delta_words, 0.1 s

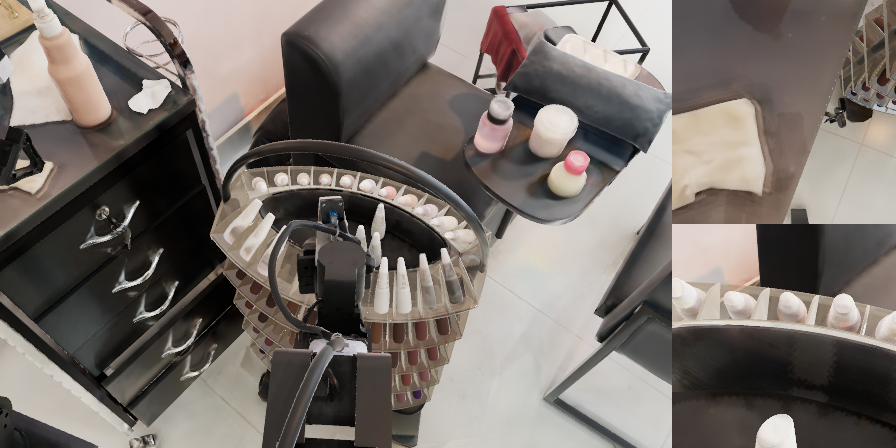R -11 737 451, -8 37 92, 100 0 9, 36. L -396 526 435, 15 89 43, 95 0 -33, 92. Camera 1522, 0 84 54, 100 0 0

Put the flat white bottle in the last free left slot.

R left 1 down 2 away 19 tipaway 1 open 1 L right 0
